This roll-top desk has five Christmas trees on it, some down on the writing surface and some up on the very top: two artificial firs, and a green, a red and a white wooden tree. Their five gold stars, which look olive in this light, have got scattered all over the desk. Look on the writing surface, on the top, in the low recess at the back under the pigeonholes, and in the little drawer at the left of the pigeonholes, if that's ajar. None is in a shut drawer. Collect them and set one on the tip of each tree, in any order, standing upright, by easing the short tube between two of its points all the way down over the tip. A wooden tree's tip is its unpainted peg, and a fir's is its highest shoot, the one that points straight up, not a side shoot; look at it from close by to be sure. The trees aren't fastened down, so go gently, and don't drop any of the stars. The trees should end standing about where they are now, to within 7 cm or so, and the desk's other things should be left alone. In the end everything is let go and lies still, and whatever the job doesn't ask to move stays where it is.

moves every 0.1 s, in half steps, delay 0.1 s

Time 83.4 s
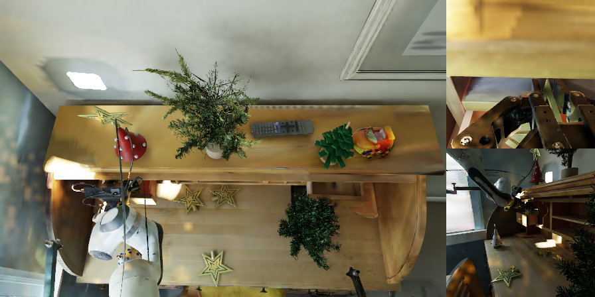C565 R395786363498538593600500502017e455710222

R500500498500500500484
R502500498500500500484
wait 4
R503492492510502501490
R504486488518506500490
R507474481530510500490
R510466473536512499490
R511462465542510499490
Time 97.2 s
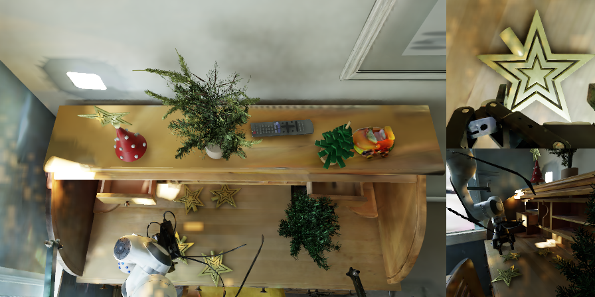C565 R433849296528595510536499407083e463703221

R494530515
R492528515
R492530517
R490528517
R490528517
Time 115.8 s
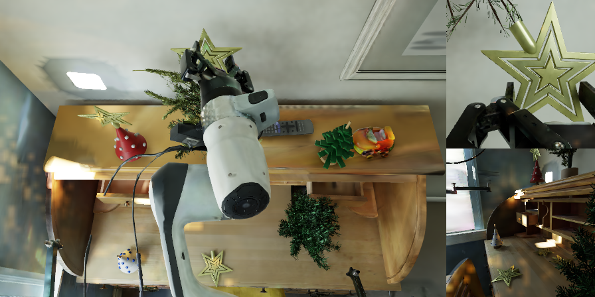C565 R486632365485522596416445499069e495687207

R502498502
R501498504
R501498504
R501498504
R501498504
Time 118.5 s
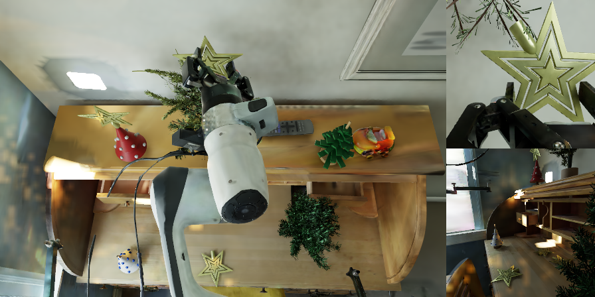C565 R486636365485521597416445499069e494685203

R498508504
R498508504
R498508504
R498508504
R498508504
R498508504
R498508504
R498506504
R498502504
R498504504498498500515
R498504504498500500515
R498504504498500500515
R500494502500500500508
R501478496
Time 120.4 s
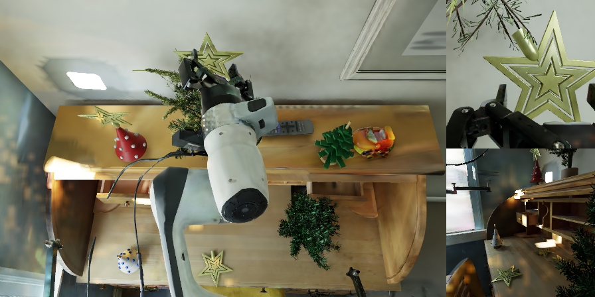C565 R486637365485522596416445499083e494685203

R501500504
R502502498
R501500490
R501500480
R500498470
R500500468
R500504466
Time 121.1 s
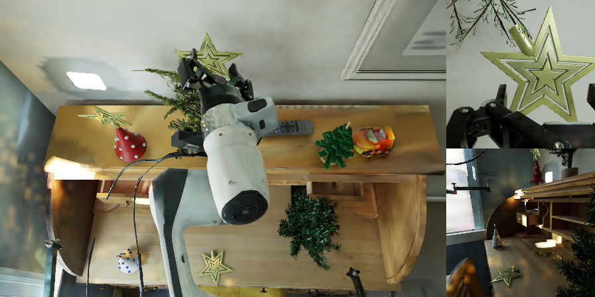C565 R486635363485521596416445499083e494685202

R500508466
R500510466
R500512468
R500512468
R500512468
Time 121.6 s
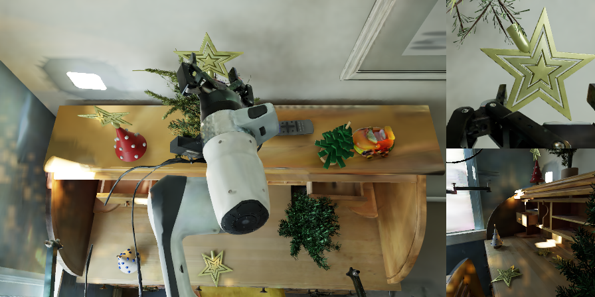C565 R486634359485522596416445499083e495684198

R500510470
R501510476
R501510480
R500512486
R502512488
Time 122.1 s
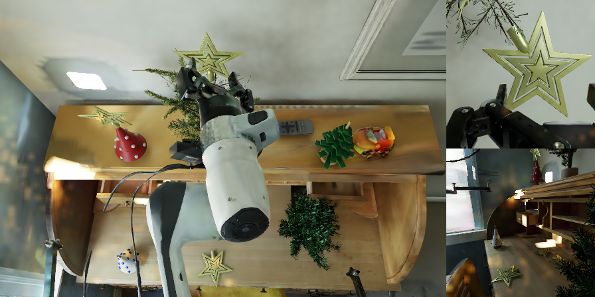C565 R486634357485522596416446499083e495683196

R502510488
R502510488
R501508490
R501506492
R499504496
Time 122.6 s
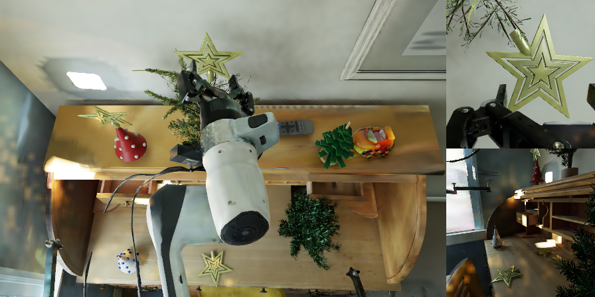C565 R486636356485522596416445500083e495682194

hold
hold
hold
R499498504
R500496502
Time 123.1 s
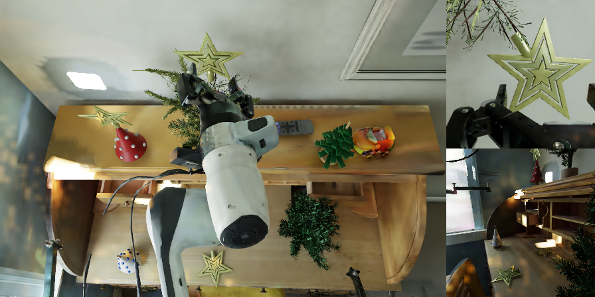C565 R486636355485522596416445499083e495682191

R500496502
R500496502
R502498502
R502498502
R501494480
R497490457
R497488427
R496490405
R497496401
R497500395
R498506393
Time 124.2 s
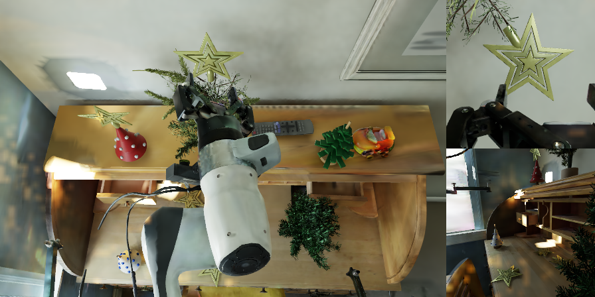C565 R485631343485520597416445498083e495680181

R497510401
R497514399494500501500
R496516395494500501500
R494518406492500501500
R492536408488500500500
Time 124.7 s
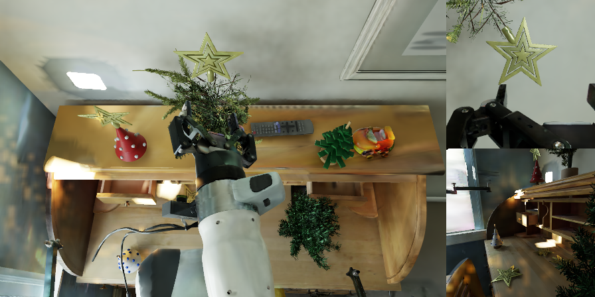C565 R485628326485519597416446497083e495680166

R491552410486500502500
R491580426482500502500
R491602442478500501500
R491600459478500501500
R491606473478500501500
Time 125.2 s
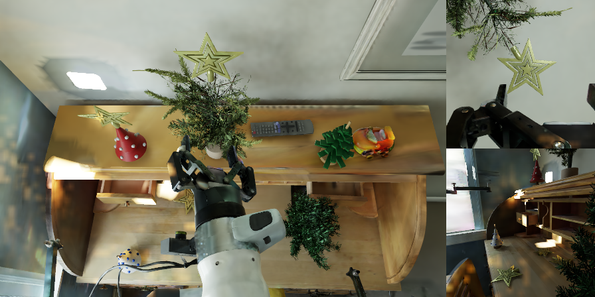C565 R484638315483527595416446500083e495682154

R492608481476500501500
R492612483476500501500
R494588485480500499500
R492588485482500500500
R492592483480500499500
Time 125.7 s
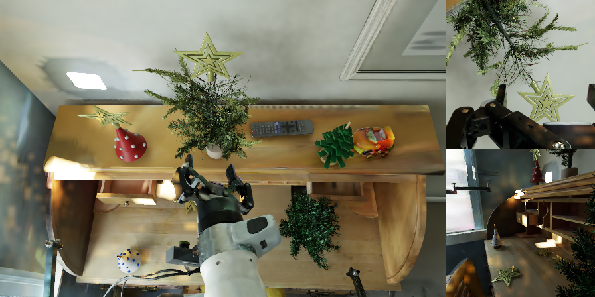C565 R483654314482537591415447505083e496683149

R492604483478500499500
R494584485482500500500
R494584485480500499500e490506483
R494590483480500499500e490506485
R494600483478500497500
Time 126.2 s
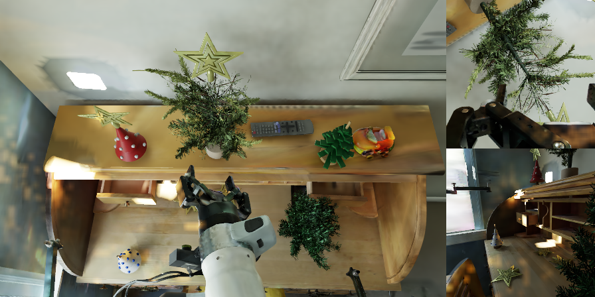C565 R482670313481547586415448510083e496684148

R496582485482500496500
R496584487480500495500
R494588487480500497500
R494598487478500497500
R496580487482500496500
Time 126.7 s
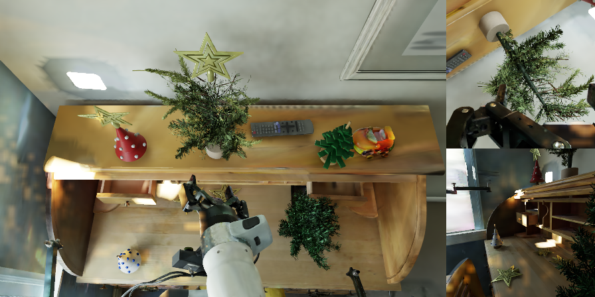C565 R481686313480556580415450515083e496684147

R495582489480502495500
R493586493478502497500
R495596495476502497500
R498578498480502497500
R498582502478504497500
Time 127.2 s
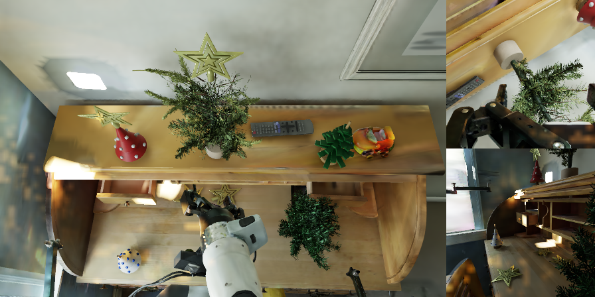C565 R479701312480565574414452519083e496684148

R498586504476504497500
R496598503474504499500
R499578504480504497500
R499582508480506497500
R499584508478508497500
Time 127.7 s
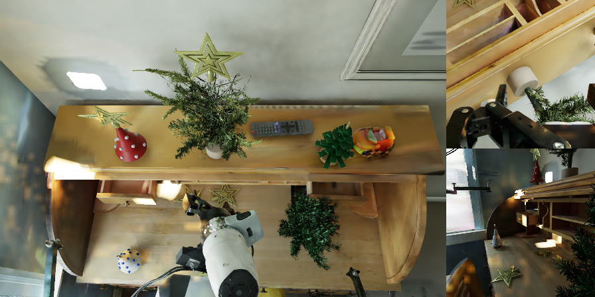C565 R478715313480573566414455523083e495682152

R497596508476508499500
R499578508478508497500
R501580510480508497500
R502584512480508495500
R502594512478510495500
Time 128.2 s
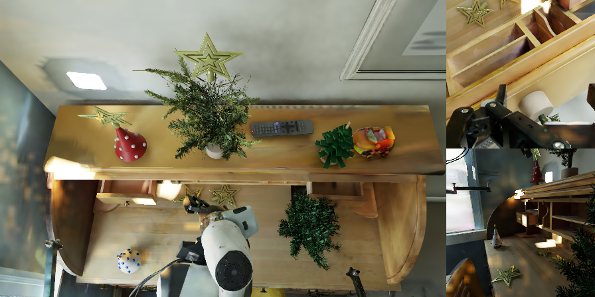C565 R477730314480579558414458528083e495681158

R503576510482510496500
R504578515483510494500
R506582519483510492500
R505592523483510490500
R507576521487510490500
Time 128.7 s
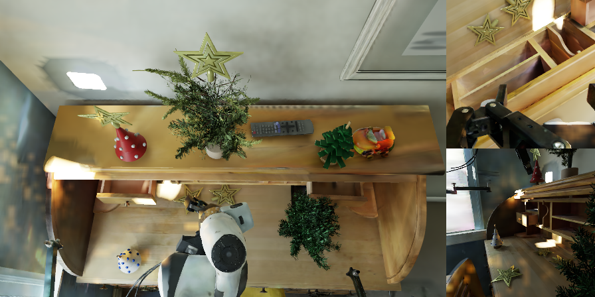C565 R475745316482585549414463534083e494680165

R507578523489510491500
R507582525489512491500
R507590525489512489500
R507574521491510491500
R507578523493510489500
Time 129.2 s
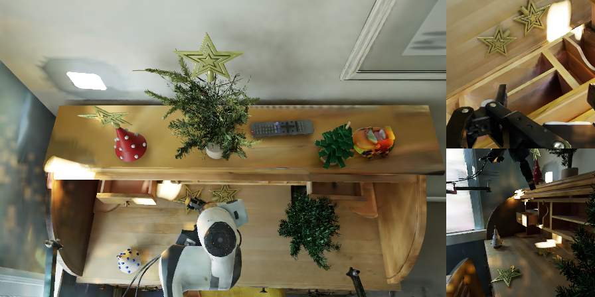C565 R474760319487589543413468538083e493680175

R509580525495510489500
R509590527496510487500
R507574523495510489500
R507578525495510489500
R507580527497510490500
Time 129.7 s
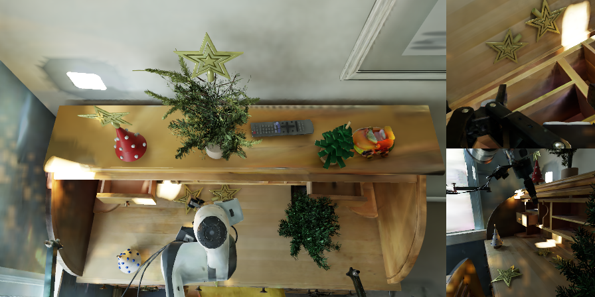C565 R475774323493591541413474541083e492681184

R506588529498510488500
R505572525497508490500
R503576527497508492500
R502578529499510490500
R504586535499510490500
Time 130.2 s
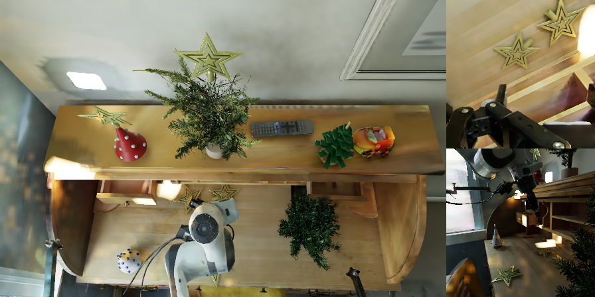C565 R475788326500592539412481544083e493683195

R502568533499508492500
R500572534499508492500
R501576538499508492500
R503586541499510490500
R501570536499508492500
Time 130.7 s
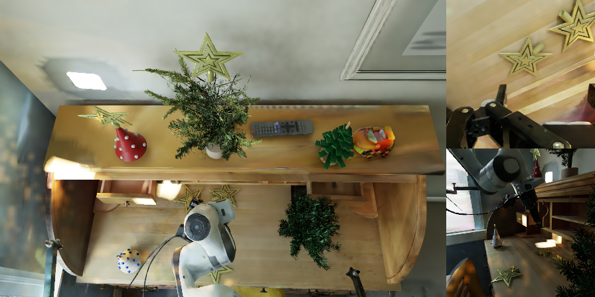C565 R475802329506592538413487547083e493687205

R499574538499508492500
R497578540501508492500
R497586542501508490500
R497572538501508492500
R497576540501508492500
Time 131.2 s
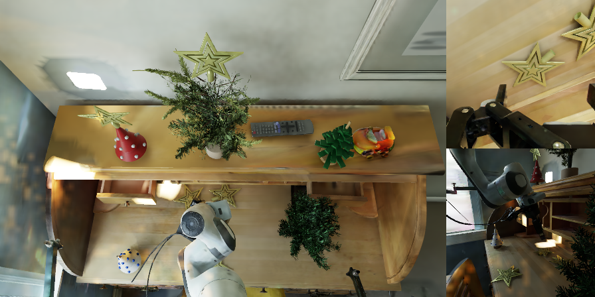C565 R475817332512593536413492549083e492693217

R499574540501508492500
R499572540501508490500
R499568536501506492500
R498552532503506492500
R500542530503506494500
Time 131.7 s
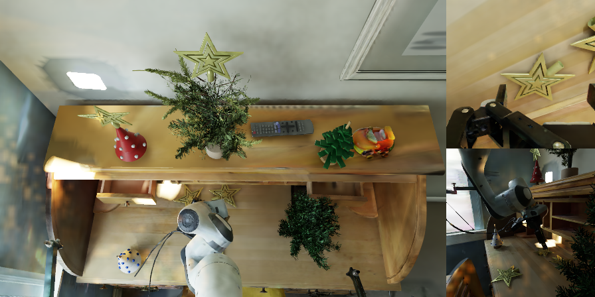C565 R475829336517593534414497551083e489699226

R501532526503506494500
R501528524503506494500
R503526521503504494500
R504524519503504494500
R504522519502504496500
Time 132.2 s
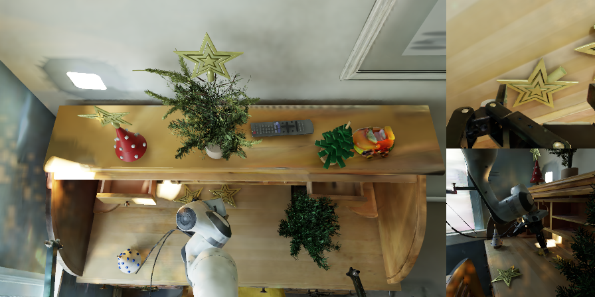C565 R474835338519592534414499552083e487703230

R502522518502506496500
R502522516502506496500
R502516514502504496500
R502510512502504496500
R504506513502504496500
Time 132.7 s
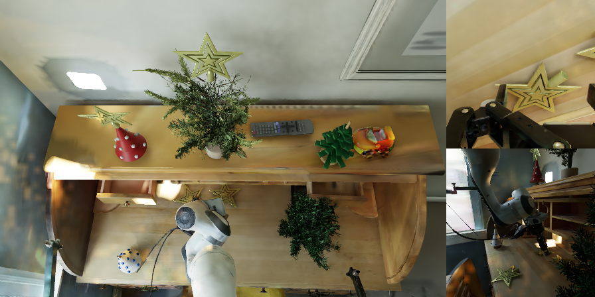C565 R474838339520592533415500552083e486705232

R505502511502504496500
R505502511502504496500
R505502509502504496500
R503504506
R503504504
